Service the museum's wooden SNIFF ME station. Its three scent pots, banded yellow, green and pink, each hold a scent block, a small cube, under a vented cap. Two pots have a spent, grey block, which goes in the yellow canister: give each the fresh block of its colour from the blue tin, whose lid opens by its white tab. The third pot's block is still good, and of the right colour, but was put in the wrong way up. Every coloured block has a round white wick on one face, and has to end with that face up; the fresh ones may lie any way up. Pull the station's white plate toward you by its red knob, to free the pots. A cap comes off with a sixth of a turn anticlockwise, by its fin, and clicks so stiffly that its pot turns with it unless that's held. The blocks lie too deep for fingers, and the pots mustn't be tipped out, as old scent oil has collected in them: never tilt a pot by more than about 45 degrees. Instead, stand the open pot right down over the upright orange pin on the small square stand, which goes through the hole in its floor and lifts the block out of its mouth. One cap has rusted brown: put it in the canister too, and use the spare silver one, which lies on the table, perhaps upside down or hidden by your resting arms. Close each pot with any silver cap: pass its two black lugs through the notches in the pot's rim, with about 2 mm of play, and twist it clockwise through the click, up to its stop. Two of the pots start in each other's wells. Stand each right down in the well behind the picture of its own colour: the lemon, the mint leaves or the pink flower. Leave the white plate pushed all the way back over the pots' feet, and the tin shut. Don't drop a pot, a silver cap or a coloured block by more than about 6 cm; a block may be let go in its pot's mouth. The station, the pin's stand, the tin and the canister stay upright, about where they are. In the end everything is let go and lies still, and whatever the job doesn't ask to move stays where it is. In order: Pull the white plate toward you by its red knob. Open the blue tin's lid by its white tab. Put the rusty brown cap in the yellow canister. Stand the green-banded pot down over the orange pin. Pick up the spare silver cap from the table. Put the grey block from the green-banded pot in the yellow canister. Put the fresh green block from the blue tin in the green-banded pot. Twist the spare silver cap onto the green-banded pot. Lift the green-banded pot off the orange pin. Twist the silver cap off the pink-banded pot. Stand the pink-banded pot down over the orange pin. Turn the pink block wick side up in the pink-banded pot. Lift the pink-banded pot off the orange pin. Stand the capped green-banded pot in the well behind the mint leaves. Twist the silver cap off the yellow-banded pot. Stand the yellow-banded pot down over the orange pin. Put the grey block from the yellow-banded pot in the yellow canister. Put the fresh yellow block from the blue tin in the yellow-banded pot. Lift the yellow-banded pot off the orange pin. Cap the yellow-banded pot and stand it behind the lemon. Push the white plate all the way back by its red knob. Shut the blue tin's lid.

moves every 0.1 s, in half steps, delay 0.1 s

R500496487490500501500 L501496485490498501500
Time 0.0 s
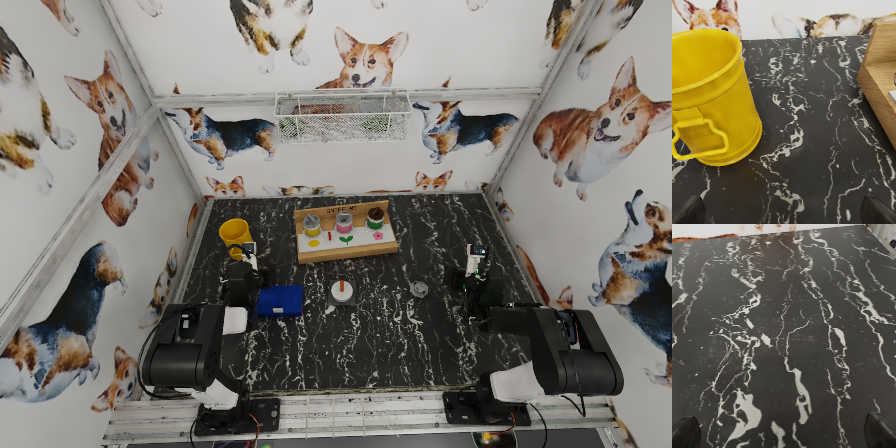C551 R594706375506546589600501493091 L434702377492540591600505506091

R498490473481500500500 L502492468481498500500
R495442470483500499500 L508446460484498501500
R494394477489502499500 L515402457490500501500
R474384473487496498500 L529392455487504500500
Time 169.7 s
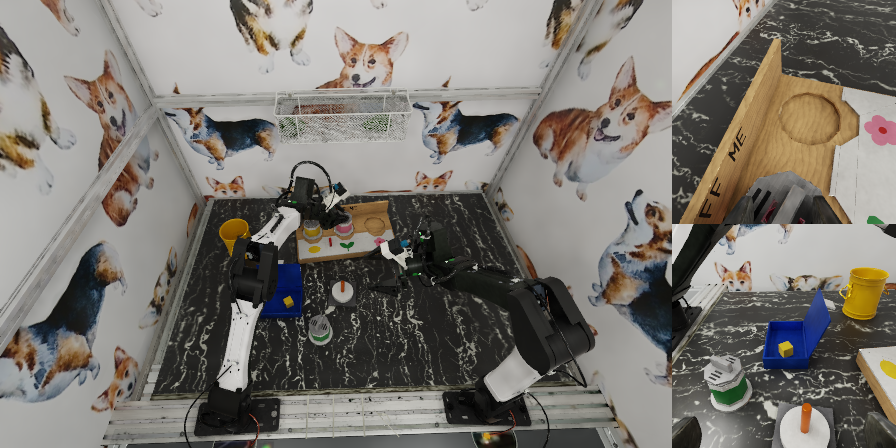C551 R517679352402521495494499600090 L505696419578552534540500408025

L500498500500498500485
L500498500500498500493
L500498500500498500493
L500498500500498500493
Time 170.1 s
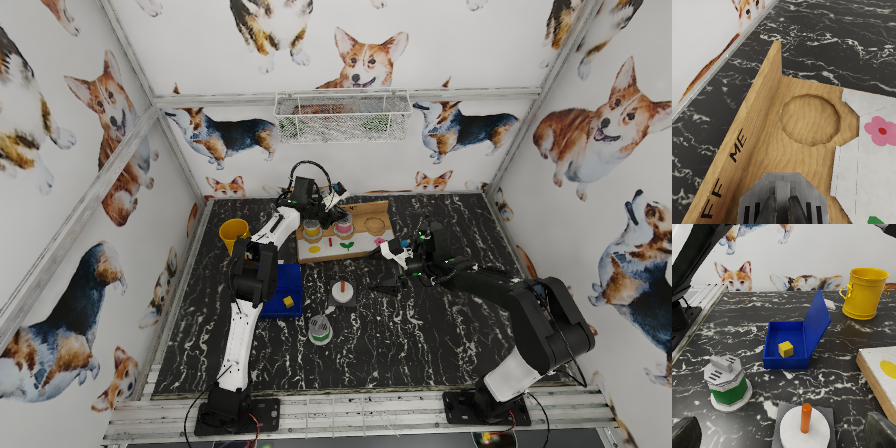C551 R517679352402521495494499600090 L505696419578552534540500408008

hold
hold
hold
hold
hold
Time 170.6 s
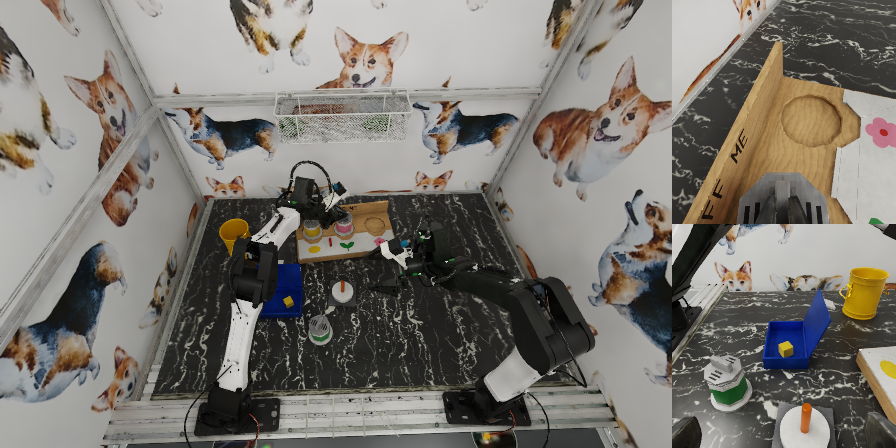C551 R517679352402521495494499600090 L505696419579551535541500409008

hold
L500488494495500504493
L501478489490500503493
L503456491490500503493
L504432492492500502493
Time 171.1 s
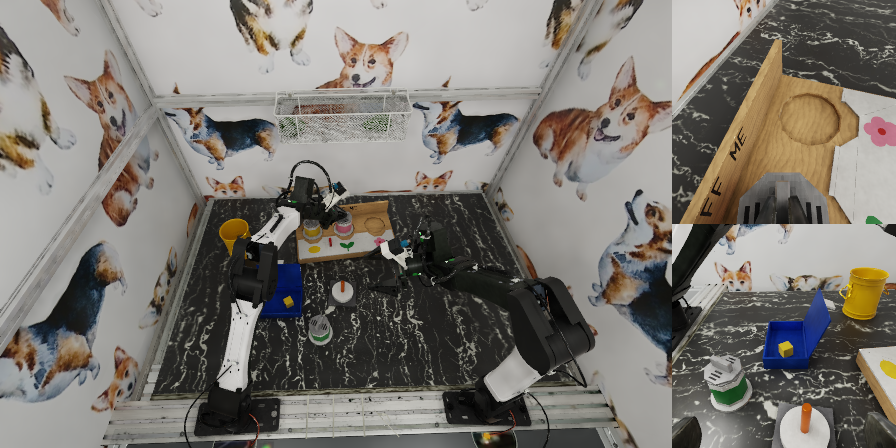C551 R517679352402521495494499600090 L505695419578553534541499409008

L507402489500504500493
L511384490511508496493
L509394443511520496493
L504404398511530496493
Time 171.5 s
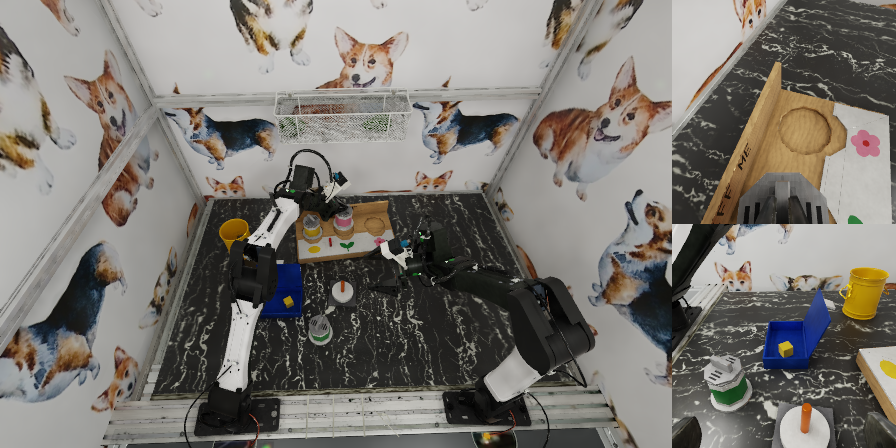C551 R517679352402521495494499600090 L505684417577554534541498409008

L493420349507544496493
L488428327508552493493
L484444322510558491493
L478464322506558492493
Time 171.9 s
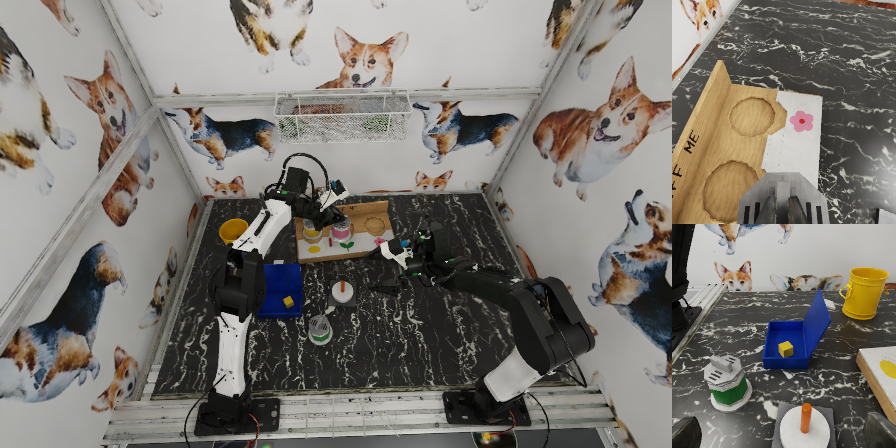C551 R517679352402521495494499600090 L502677393581556518523498403008

L475472325505558490493
L475472325505558490493
L482466342506552487493
L488462359506546485493
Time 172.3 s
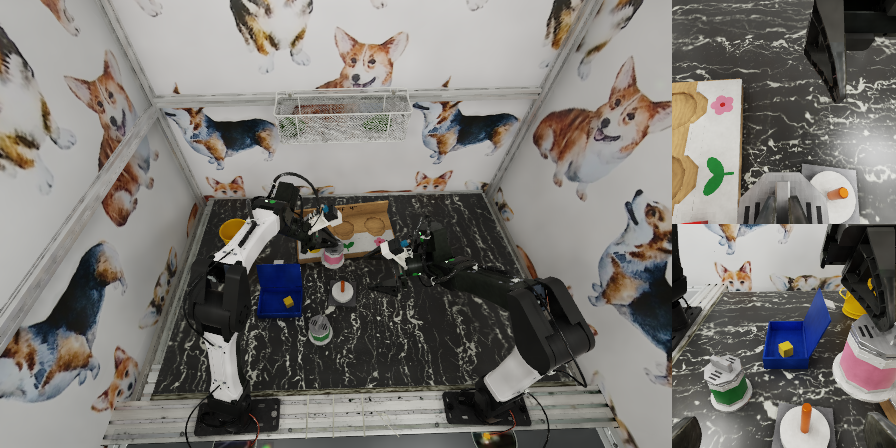C551 R517679352402521495494499600090 L496677369582558498499499400008

L511470391503534484493
L531482414501526485493
L545492433498518486493
L555496444496516487493
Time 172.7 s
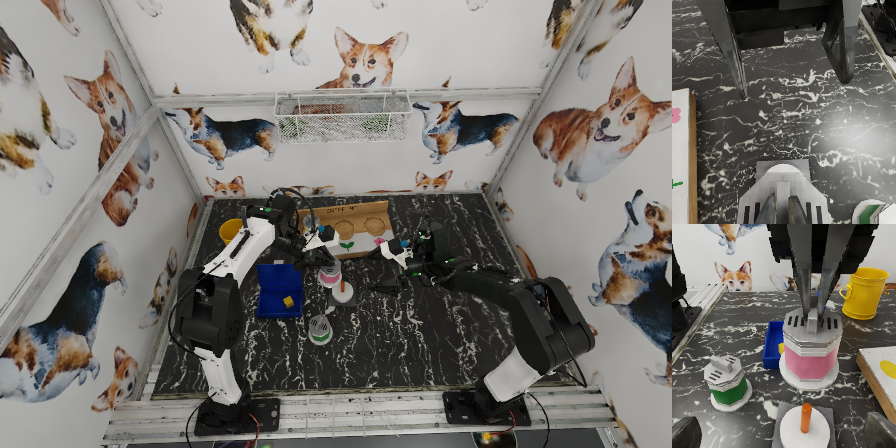C551 R517679352402521495494499600090 L496677356581557489487500401008

L542486467498510486493
L527476485498506486493
L515472493498502486493
L510472492496502487493
